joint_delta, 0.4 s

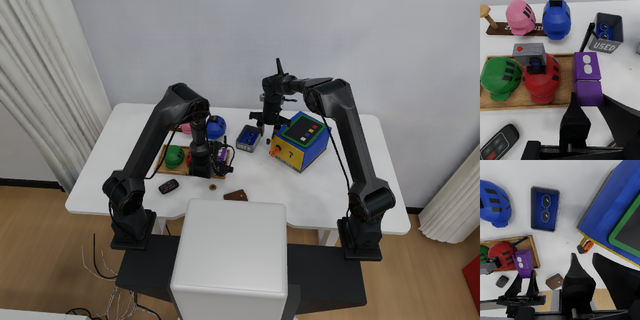R joints 29 135 -100 0 56 42, 405 -69 147, 5 4 -100, -21 -98 -5, 33. L joints -43 136 -38 -35 -44 -4, 316 115 54, 66 -10 -75, -12 -99 3, 40. Camera -478 -11 983, 67 3 -74, 5 -100 0

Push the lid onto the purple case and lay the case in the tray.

R500500497496504503499 L509515492481481489460
